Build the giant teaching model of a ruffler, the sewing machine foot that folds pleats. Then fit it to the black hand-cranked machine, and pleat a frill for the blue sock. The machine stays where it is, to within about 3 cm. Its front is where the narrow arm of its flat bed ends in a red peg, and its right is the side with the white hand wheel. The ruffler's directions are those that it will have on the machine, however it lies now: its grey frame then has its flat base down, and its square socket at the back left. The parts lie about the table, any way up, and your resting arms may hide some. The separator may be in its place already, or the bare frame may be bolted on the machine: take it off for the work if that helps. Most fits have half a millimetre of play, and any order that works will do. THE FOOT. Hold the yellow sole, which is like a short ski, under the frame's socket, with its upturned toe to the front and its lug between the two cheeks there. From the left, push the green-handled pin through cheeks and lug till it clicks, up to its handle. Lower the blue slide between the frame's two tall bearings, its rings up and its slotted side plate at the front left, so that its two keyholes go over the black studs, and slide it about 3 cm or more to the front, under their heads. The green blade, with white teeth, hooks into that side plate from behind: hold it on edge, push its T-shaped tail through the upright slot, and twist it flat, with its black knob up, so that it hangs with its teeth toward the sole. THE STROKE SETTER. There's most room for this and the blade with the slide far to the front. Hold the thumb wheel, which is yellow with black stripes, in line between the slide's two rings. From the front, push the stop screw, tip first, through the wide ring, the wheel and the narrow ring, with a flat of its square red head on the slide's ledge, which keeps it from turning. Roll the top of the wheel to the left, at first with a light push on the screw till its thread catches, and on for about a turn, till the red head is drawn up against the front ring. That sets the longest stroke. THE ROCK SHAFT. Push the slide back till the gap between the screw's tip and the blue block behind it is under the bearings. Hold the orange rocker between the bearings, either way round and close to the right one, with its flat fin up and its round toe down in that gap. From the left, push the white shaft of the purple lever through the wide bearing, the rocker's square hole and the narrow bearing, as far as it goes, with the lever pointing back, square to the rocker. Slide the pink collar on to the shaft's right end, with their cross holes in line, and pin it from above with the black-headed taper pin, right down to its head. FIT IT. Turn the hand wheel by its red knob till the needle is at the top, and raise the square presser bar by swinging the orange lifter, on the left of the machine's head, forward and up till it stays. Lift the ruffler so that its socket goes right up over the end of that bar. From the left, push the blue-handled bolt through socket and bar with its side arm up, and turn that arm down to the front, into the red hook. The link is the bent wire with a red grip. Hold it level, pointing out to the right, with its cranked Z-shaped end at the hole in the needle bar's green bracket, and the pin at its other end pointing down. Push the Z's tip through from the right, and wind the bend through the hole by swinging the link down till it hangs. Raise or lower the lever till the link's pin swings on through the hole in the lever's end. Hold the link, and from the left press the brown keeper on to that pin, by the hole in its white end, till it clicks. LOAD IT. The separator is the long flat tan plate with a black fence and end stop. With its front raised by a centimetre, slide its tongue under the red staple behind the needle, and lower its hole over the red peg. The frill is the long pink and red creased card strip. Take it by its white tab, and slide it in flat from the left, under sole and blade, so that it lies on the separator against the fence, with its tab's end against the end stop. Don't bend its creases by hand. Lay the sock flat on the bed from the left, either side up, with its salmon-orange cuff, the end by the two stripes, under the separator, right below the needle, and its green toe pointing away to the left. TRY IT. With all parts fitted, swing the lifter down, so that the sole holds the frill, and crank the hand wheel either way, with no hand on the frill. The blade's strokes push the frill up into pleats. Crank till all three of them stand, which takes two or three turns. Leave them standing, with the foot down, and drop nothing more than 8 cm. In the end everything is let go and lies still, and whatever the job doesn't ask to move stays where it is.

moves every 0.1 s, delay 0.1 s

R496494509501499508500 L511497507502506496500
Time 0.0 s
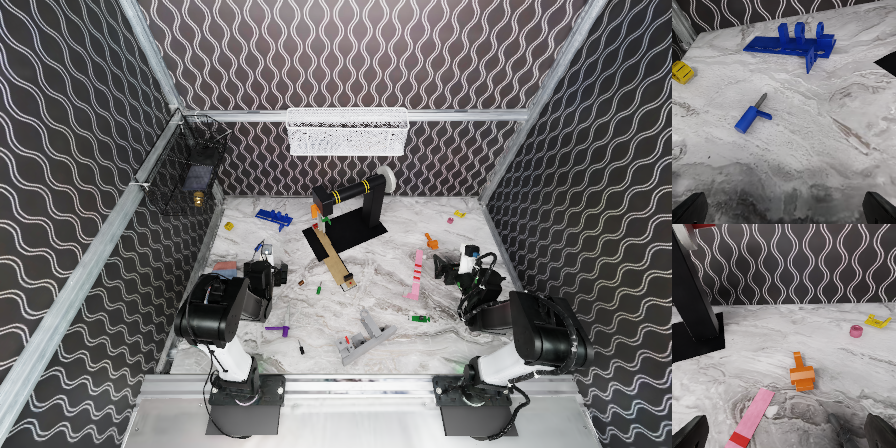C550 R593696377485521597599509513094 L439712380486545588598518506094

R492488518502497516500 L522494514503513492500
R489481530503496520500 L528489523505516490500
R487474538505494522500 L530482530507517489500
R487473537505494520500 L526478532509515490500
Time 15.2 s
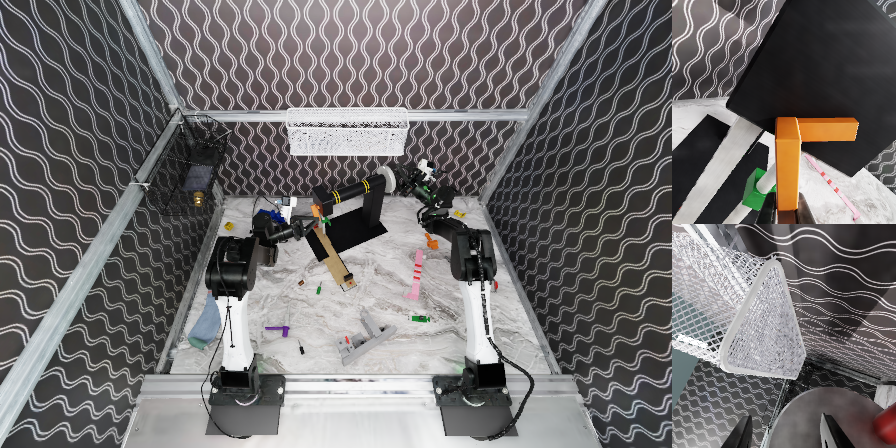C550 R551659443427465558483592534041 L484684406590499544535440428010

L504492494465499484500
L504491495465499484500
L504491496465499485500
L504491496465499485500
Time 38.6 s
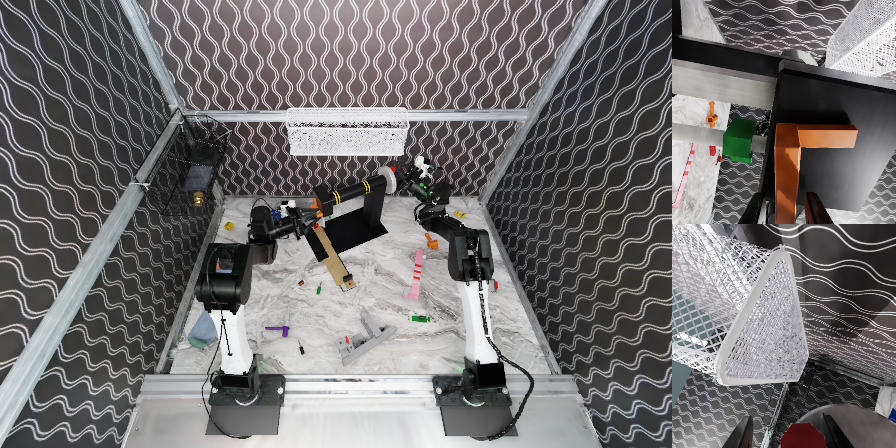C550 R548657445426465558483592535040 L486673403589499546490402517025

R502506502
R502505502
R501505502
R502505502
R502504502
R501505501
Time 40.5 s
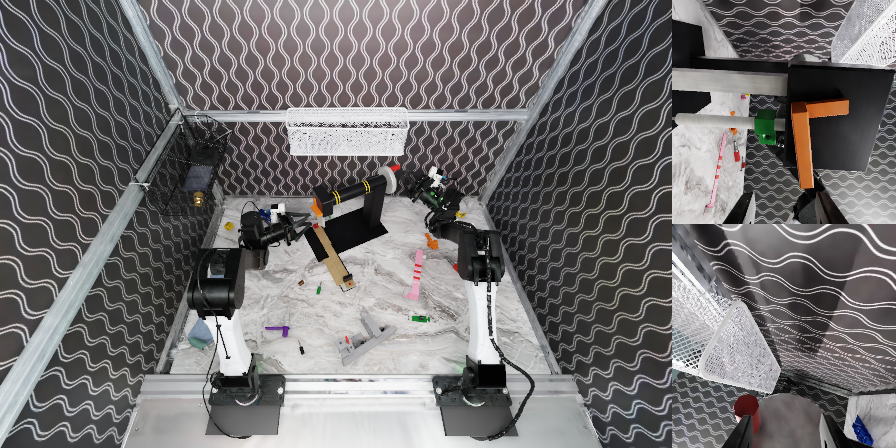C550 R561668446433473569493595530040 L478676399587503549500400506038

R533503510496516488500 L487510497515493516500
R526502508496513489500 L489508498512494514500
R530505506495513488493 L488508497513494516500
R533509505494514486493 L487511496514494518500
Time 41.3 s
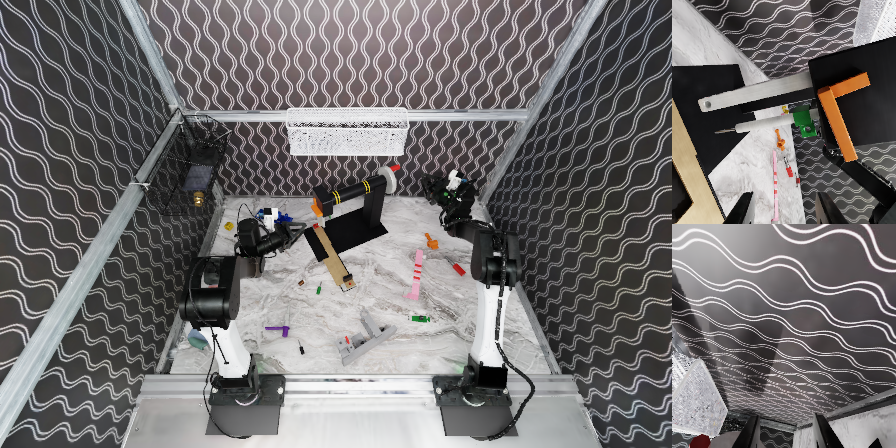C550 R582677450453497588522596515032 L472684395579516559530406485038

R527507495494509486500 L488513492510498518500
R530510492492509484500 L486514492511499520500
R522508493493507487500 L488512493509499516500
R526509490492507486500 L486514494510499518500
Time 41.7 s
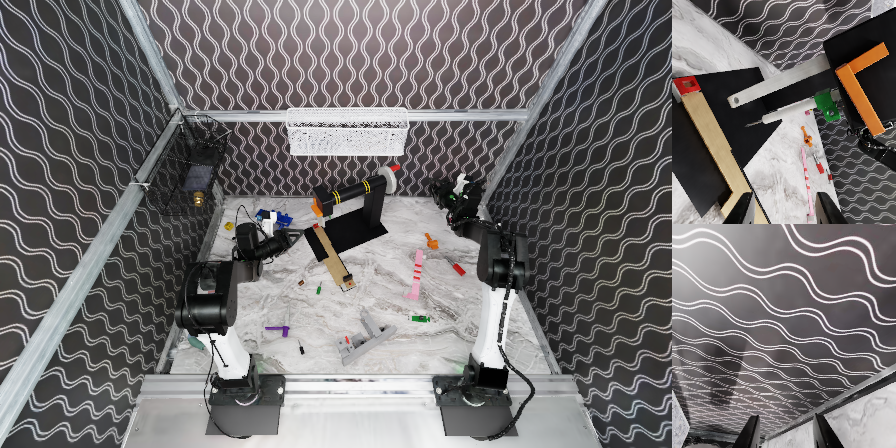C550 R591682449463511592536593504032 L469688392575523562545414478038

R528512487491507485500 L484515494511499520500
R521510488492505487500 L486512495509499517500
R524510486491505486500 L484511496510500518500
R526512483490504485500 L482512497511500519500
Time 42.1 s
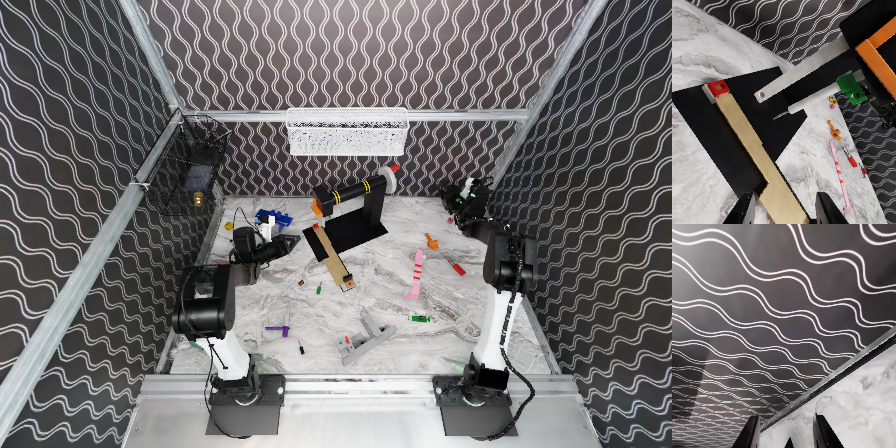C550 R600687446473524593548587491032 L466693390570530565558424471038

R519509484491503487500 L484511497509500516500
R522510480490502486500 L481513498510499518500
R523512477489502485500 L479513501511499519500
R518510479490501488500 L481510501510500517500
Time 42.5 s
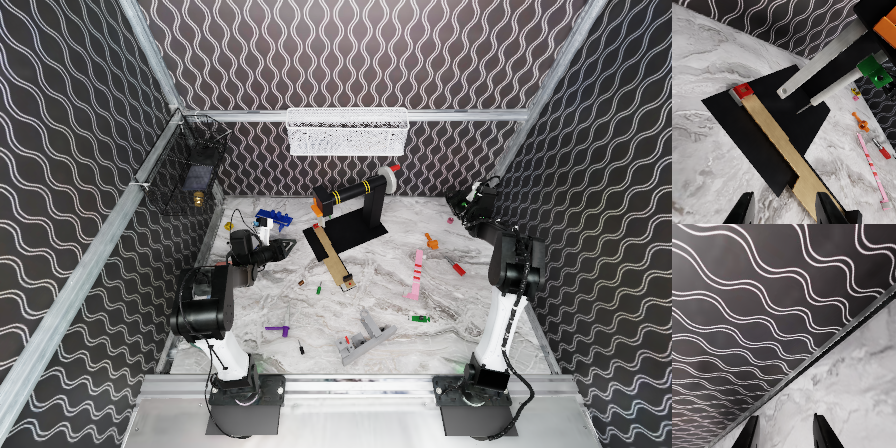C550 R608692441482537591559578480032 L461697390565535567570437465038

R520511476489501487500 L477511504510500518500
R520513473487501486500 L473514506510500519500
R516511476489500488500 L476514506508500517500
R517511473488499488500 L471518508507500518500
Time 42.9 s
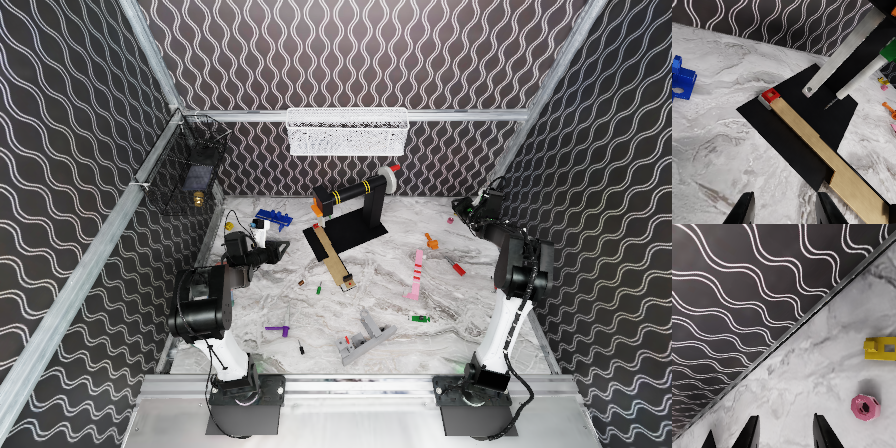C550 R616698434491550586568566469032 L454699391558538572579454460038

R518512469486498487500 L468523510506501519500
R515511471487498489500 L470520511505501517500
R514510468486498489500 L466518513506501518500
R514511466486497489500 L464517513507502519500
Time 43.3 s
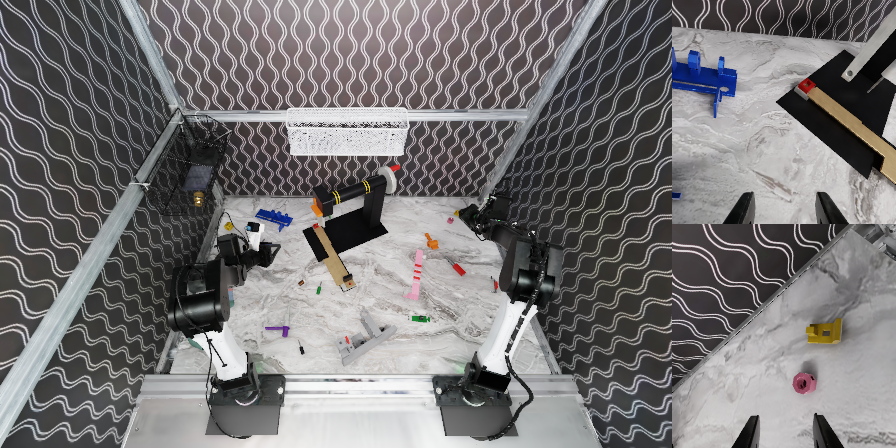C550 R622702426498562579575553460032 L445705392552543574586469458038

R511511467486497491500 L466516512506502518500
R512511465485496491500 L463519510505502519500
R512511463484496491500 L462520509505503520500
R509511464485495492500 L464519508504503518500
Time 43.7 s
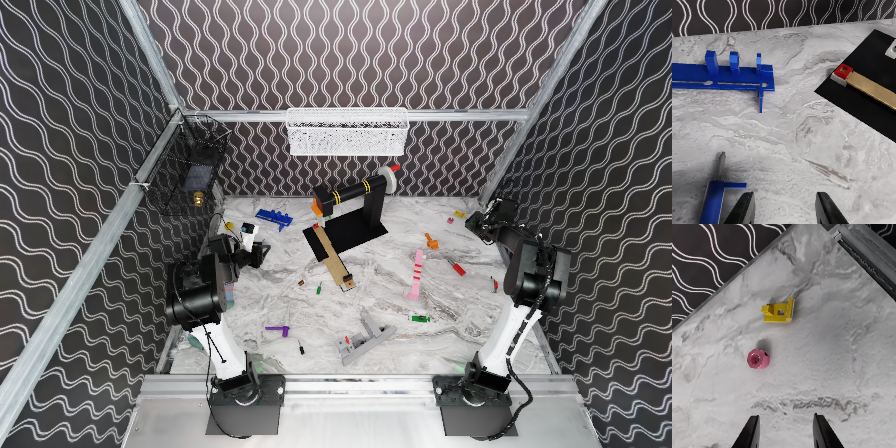C550 R628706416504572569581538455032 L434709395544547576589487456038

R508511460484495492500 L468517507502500513500
R508512456483494492500 L474514505500499507500
R506510460484494494500 L481510505500498503500
R506509458483494494500 L487507505
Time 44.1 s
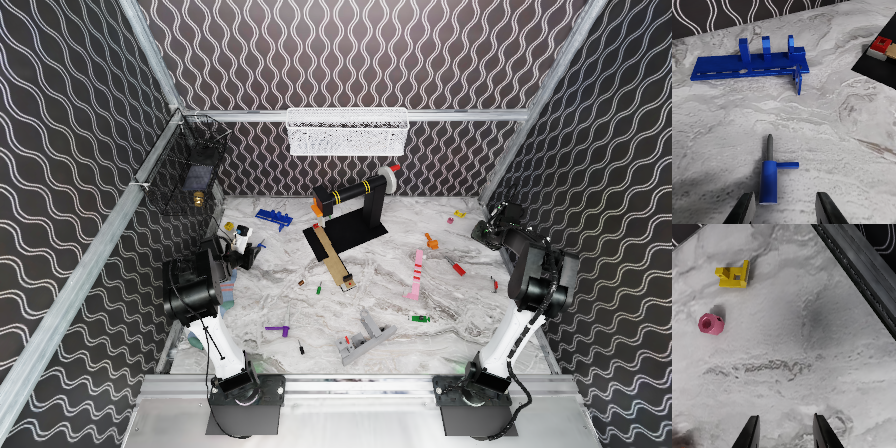C550 R632709405509581558586523454032 L425713396538550578590499457038

R505509456482493494500 L493505504
R503509458483493496500 L496503504
R502508455482493496500 L496503504
R502508452481492497500 L496503504
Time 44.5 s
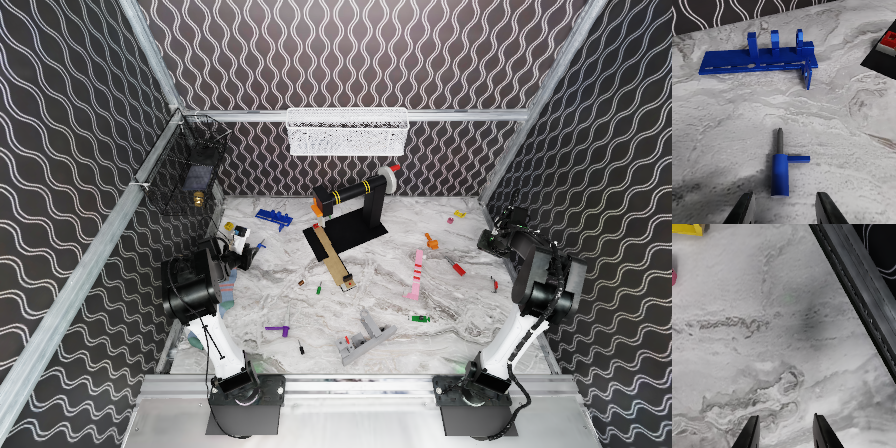C550 R635711395512587547589511456032 L423714396537550578591499458038

R499507455482492498500 L497503504
R498507452482492498500 L498501502
R497506452481491499500
R496506453482492500500
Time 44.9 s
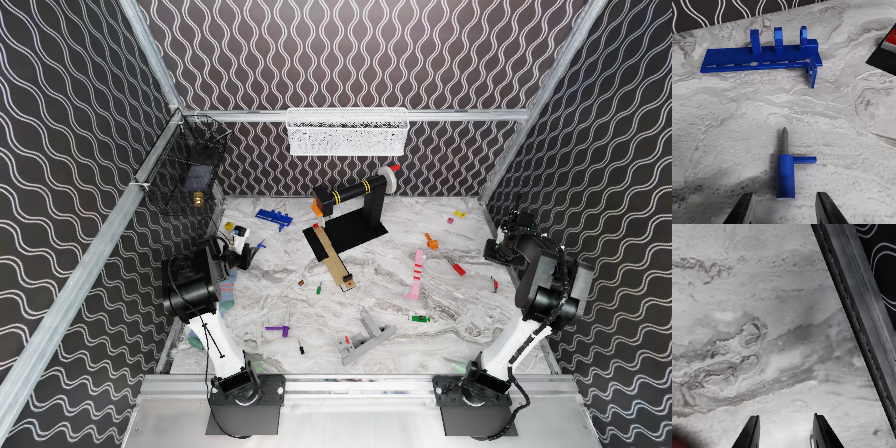C550 R637712382515593533592499462032 L422715397537551578591499458038

R496504458483492501500
R494504462485493501500
R493504467487494502500
R492504471488495502500
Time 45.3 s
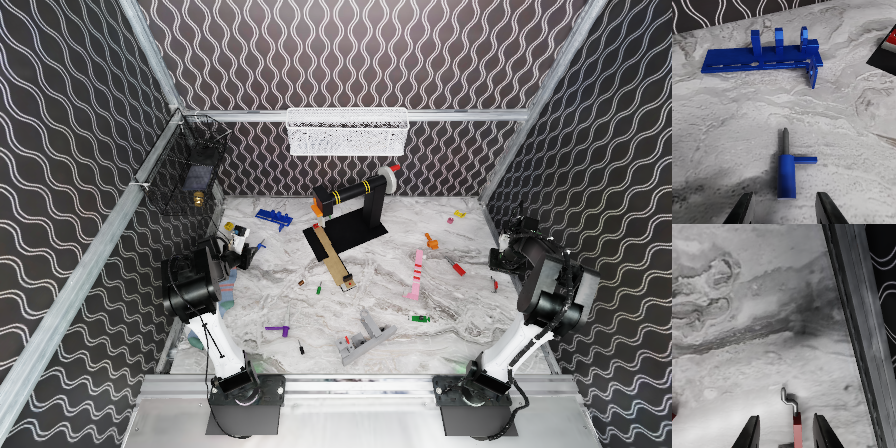C550 R638713372516596521595491469032 L422715397537550578591499458038

R493503475490496503500
R493503478491497503500
R493502479492498503500
R492502481493499503500
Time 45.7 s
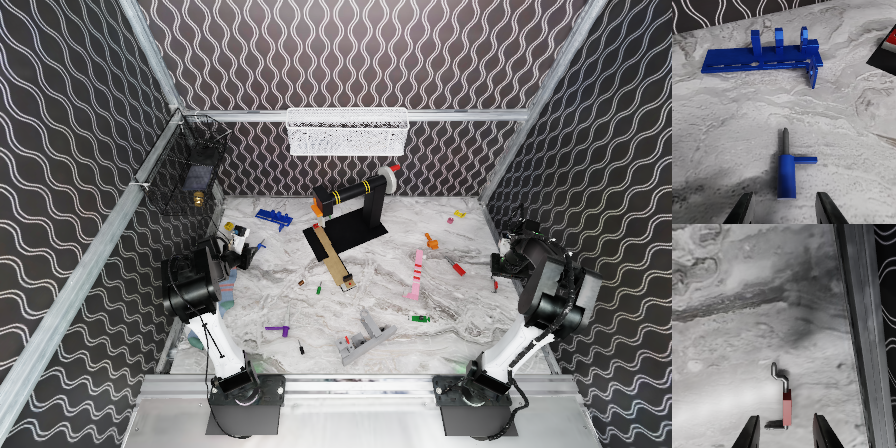C550 R639713367516598515596488474032 L422715397537550578591499458038

R493501482494500504500
R495500482496501504500
R495501484497502504500
R494501487497501504500
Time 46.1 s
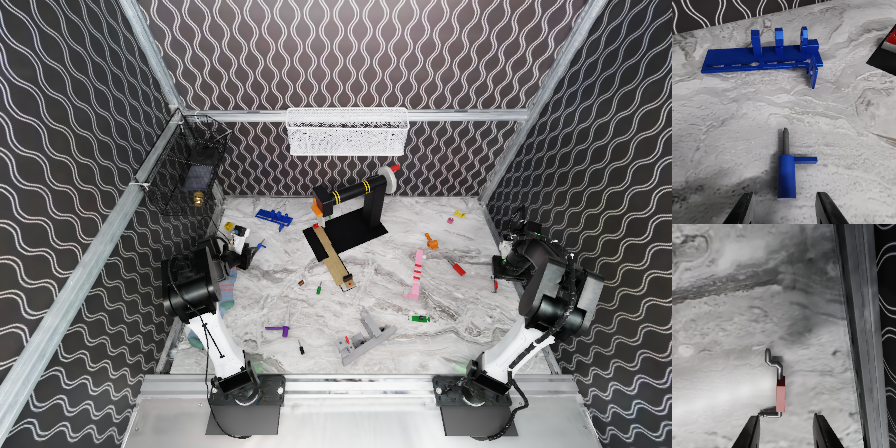C550 R639713364516598513596487475032 L422715397537550578591499458038

R492502491497501504500
R492503493497500504500
R492503493497501504500
R492503493497501504500
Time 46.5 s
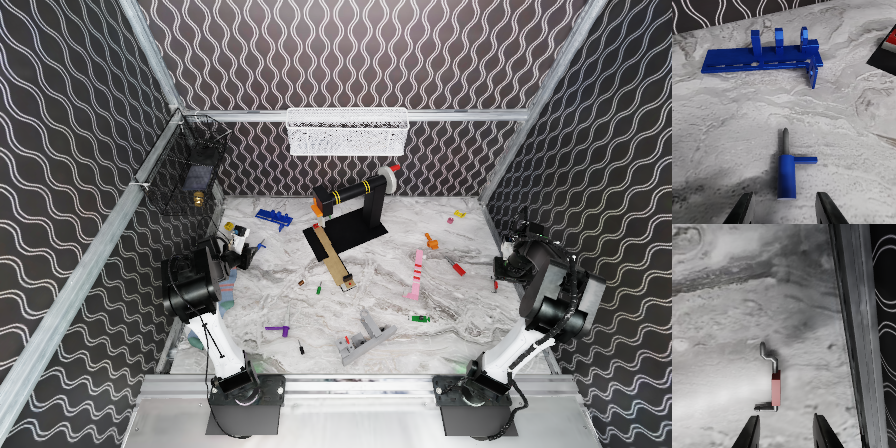C550 R639712363517598513596487475032 L422715397537550578591499458038

R492502494497501504500
R494502496498500503500
R496501498
R497501500
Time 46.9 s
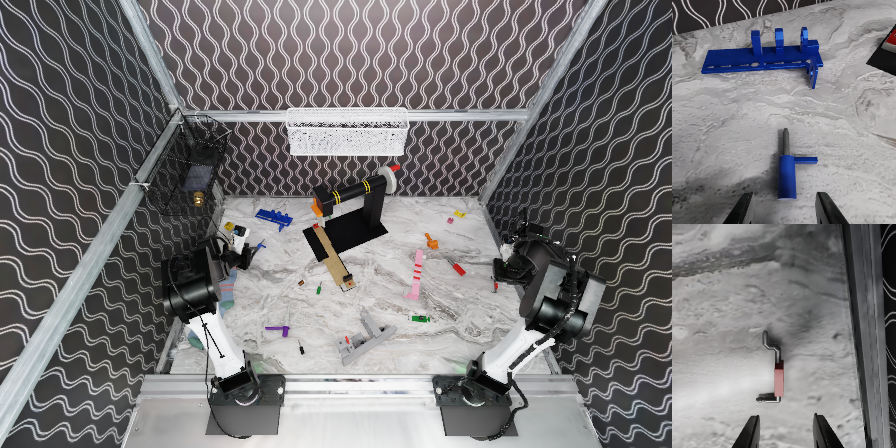C550 R638713361515598510596488475032 L422715398537550578591499458038

R498500501
hold
hold
hold
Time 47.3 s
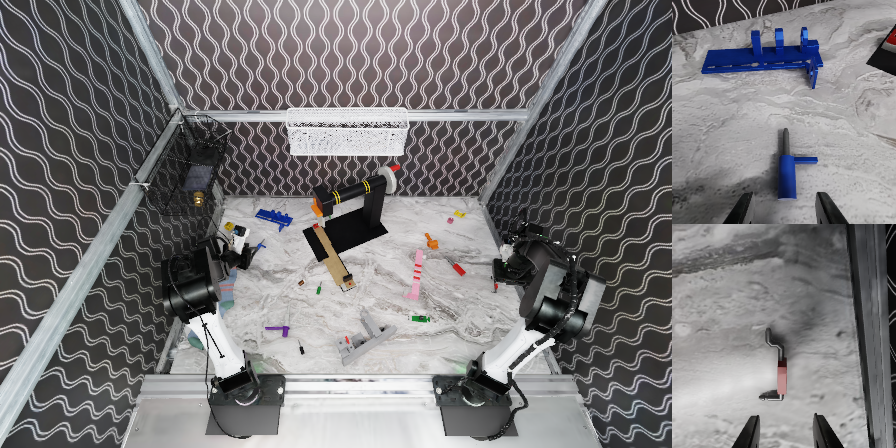C550 R638713361514599509596489475032 L422715398537550578591500458038

hold
R503504505503501498500 L501501505501500501500
R506509510505502497500 L501502510502499502500
R506516508504502497500 L504508511
R505518506503502498500 L506513510500499500500
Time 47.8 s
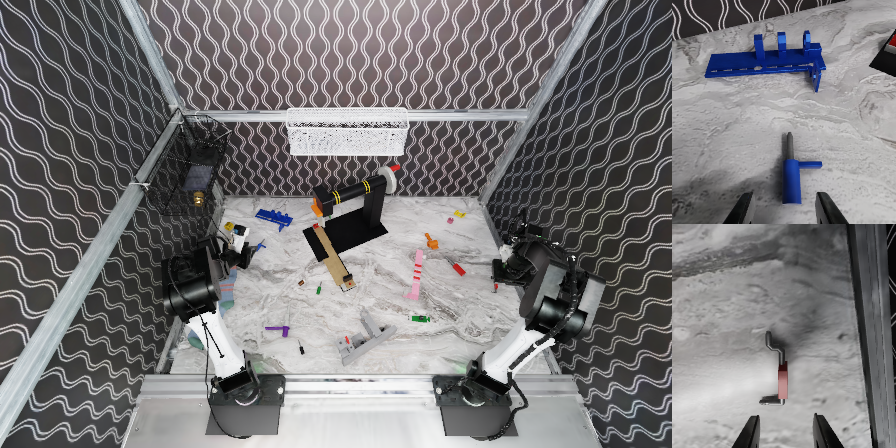C550 R638714361514598511596489474032 L421714399536549579591501458038

R504520504 L507515508
R503517503 L505510506
R503518503499500500500 L503507506
R503519502 L503506506
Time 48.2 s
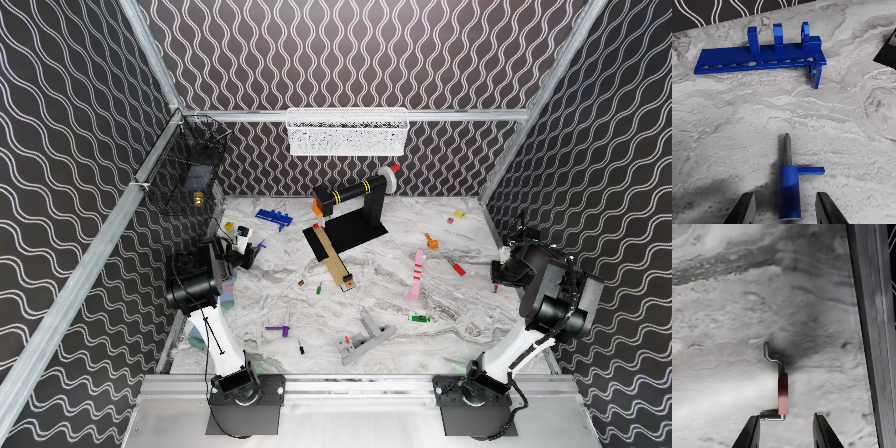C550 R638717362516598513595489472032 L423718401537549579590501457038

R502520501 L504508507
R501520500 L505510505
R501519499497500500500 L504510504497499500500
R500519498497500501500 L504509504497499500500
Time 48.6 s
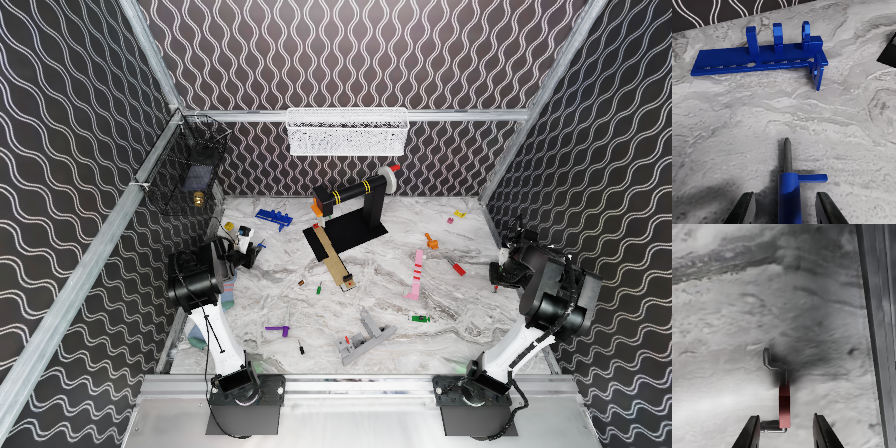C550 R638719362515598513595489472032 L424720402537549579590501457038

R500517498497500501500 L503507503
R501514498 L504508501497499500500
R501512499 L503508499497498500500
R501511499 L503508499497498500500
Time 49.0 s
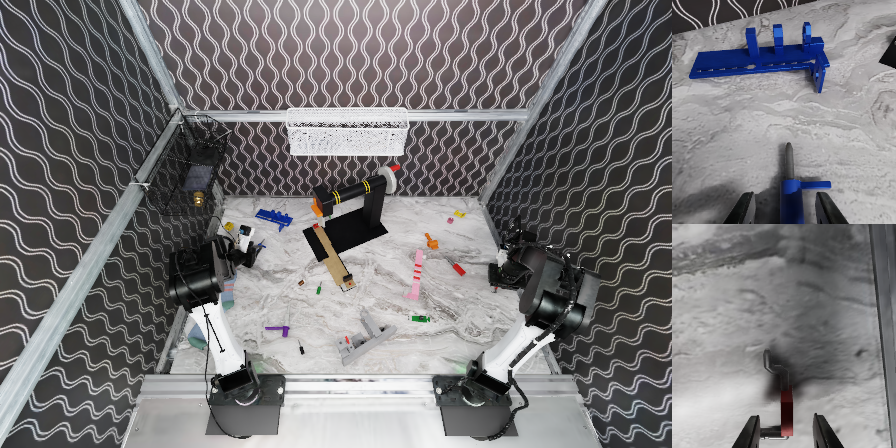C550 R638721361515598512596489473032 L424720403538548579590502456038

R501511499 L503507499497498500500
R501511499 L503507499497498500500
R501510499 L502506499497499499500
R501506499 L501506498
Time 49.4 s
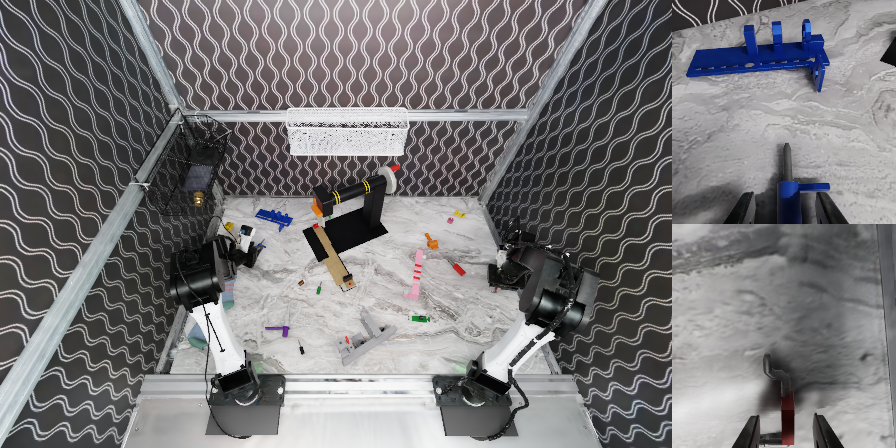C550 R638722361514598511596489473032 L424720403537549579590502457038

R501502500 L500504498
L500502498
hold
hold
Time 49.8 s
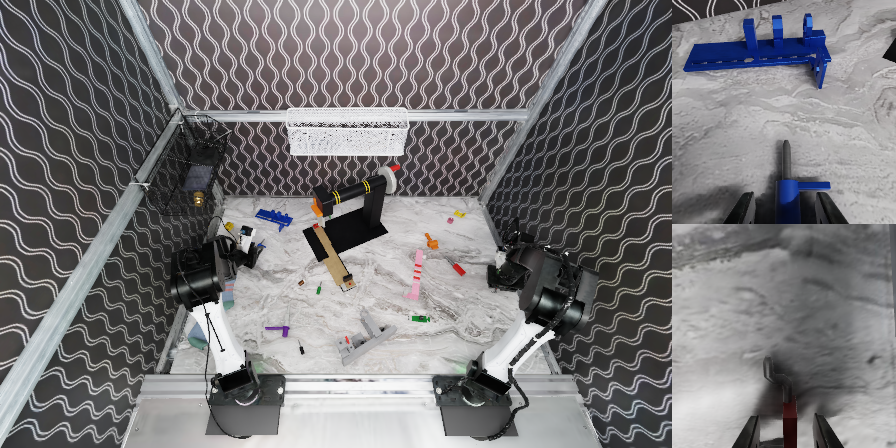C550 R638724361514599510596489473032 L425721403537550578590501457038

hold
hold
hold
hold
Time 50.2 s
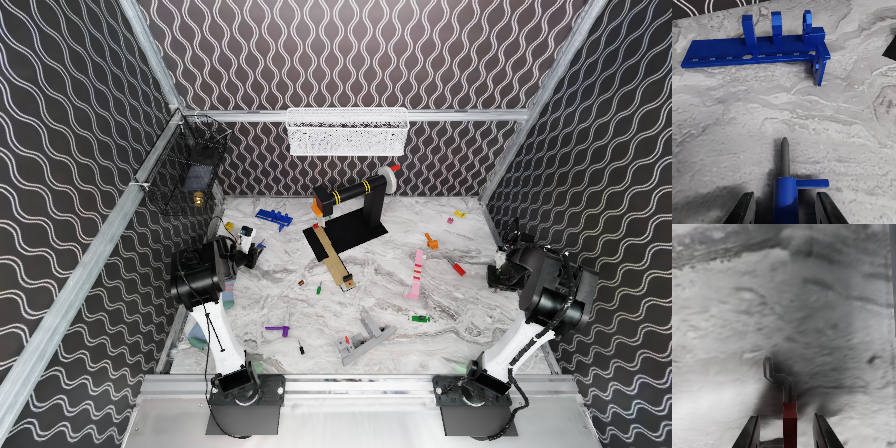C550 R638724361514599510596489473032 L425722403537551578591500457038

hold
R501500500500500499469 L500499500501500500463
R501500500500500499469 L500499500501500500463
R501500500500500500487 L500499500500500500484
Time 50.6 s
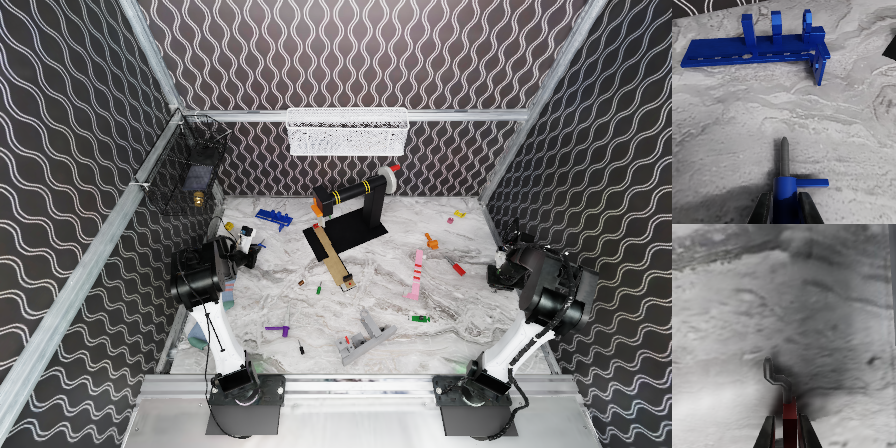C550 R638724361514598510596489473010 L425722403537551578591500457015

R500500500500500500495 L500499500501500500488
R500500500499500500495 L500499500501500501488
R500500500499500500495 L500499500501500501488
hold
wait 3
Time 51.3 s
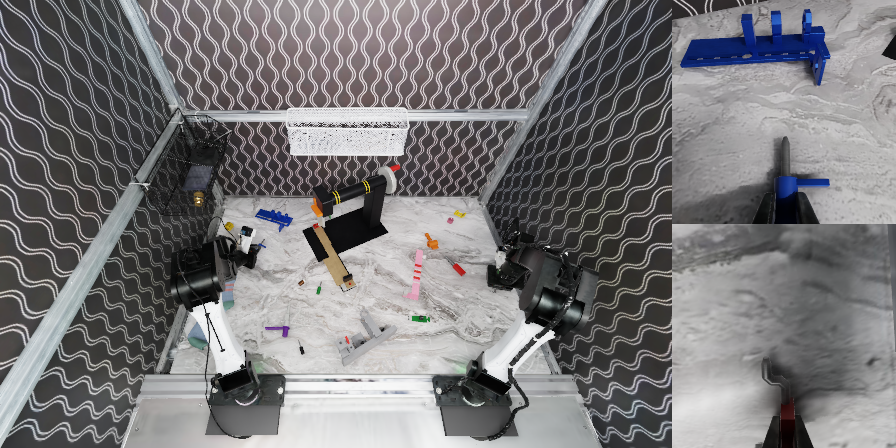C550 R638724361514598510596489473006 L425722403537551578591500457013

hold
hold
hold
hold
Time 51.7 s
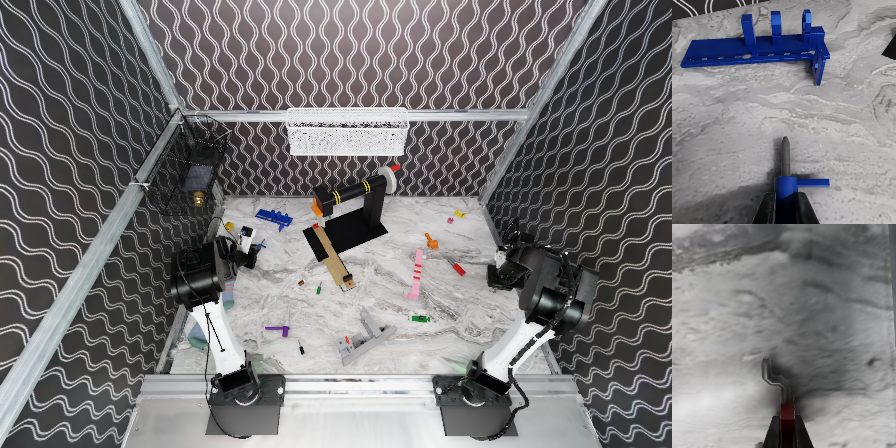C550 R638724361514599510596489473006 L425722403537551578591500458013

R497493497499498500495 L502496499498499499490
R493487495497496500495 L504492498496499498490
R493480505500493497495 L509480504501497499490
R494474518505490494495 L513467512506496501490
R496469529510488492495 L515460517511495502490
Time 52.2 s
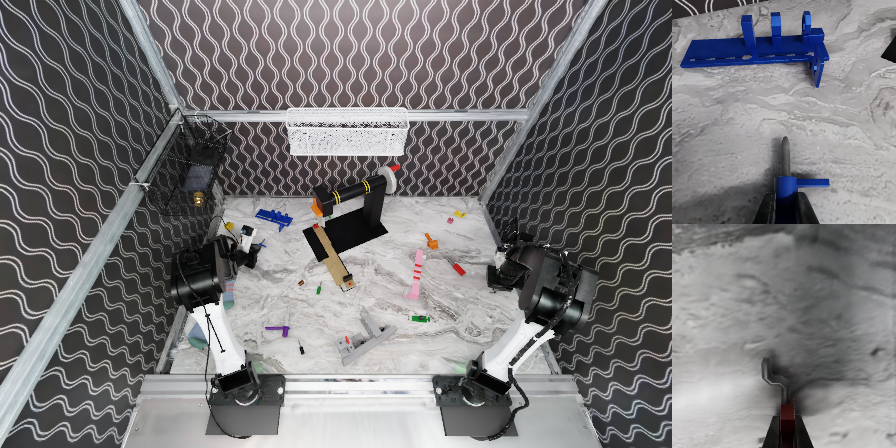C550 R637723360514599507596488475006 L426720403536551578591500459013

R494469533513486491495 L523463517513496501490
R492469535514484490495 L530470514512497499490
R490470536515484489495 L535476511511498498490
R486472536515483489495 L538475509512498497490
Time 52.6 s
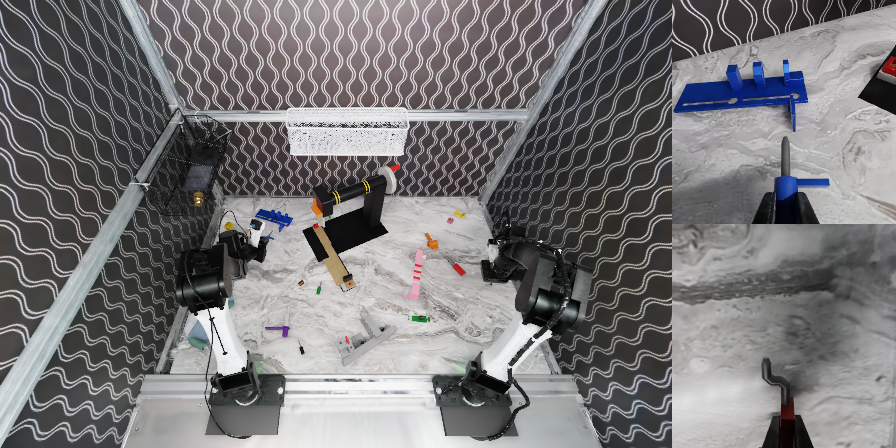C550 R633720367518597514598484487006 L436714406534545582591504460013

R484474534514483489495 L537472508513498496490
R483476531514483490495 L535470506514497496490
R481475530514483490495 L535467505514497495490
R480474530514483490495 L535465502515497494490
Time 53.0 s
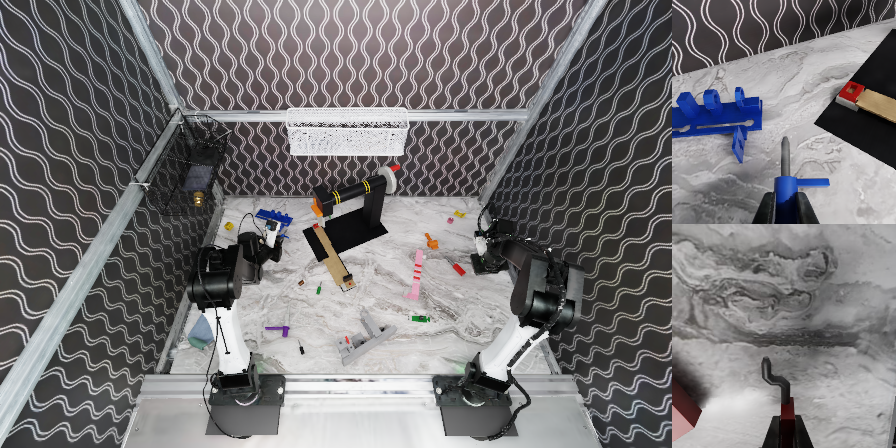C550 R627717375522595525597477502006 L450712406537539585591504459013

R479472531515484490495 L534463501515498493490
R477471531516484490495 L534461498515498491490
R476470530516484490495 L534460496515498490490
R477469529516484490495 L533460495515498489490
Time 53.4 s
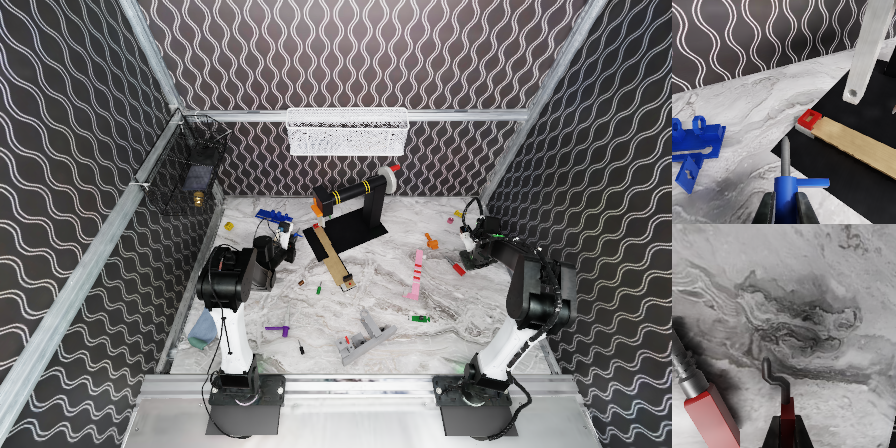C550 R621716381523591533595471514006 L461708405539531587591503458013

R473466531517483490495 L531469493512501492490
R469464531519482489495 L527479491508502494490
R474466527517485491495 L518485493505502496490
R471464526518485491495 L509486497504501498490
